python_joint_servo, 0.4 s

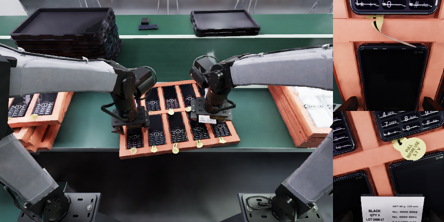R joints 33 99 65 -47 7 38, 283 -142 41, 16 -3 -99, -10 -100 1, 85. L joints -39 100 64 -54 1 -47, 236 124 35, 0 0 -100, 15 -99 0, 72. Camera -76 3 548, 61 1 -79, 0 -100 -1
right.servo_j([0.582, 1.735, 1.129, -0.828, 0.122, 0.664])
right.gripper.move(0.085)
left.servo_j([-0.676, 1.748, 1.121, -0.937, 0.014, -0.825])
left.gripper.move(0.072)

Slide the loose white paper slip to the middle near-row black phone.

right.servo_j([0.575, 1.742, 1.129, -0.821, 0.115, 0.656])
right.gripper.move(0.060)
left.servo_j([-0.679, 1.752, 1.109, -0.921, 0.014, -0.827])
left.gripper.move(0.046)
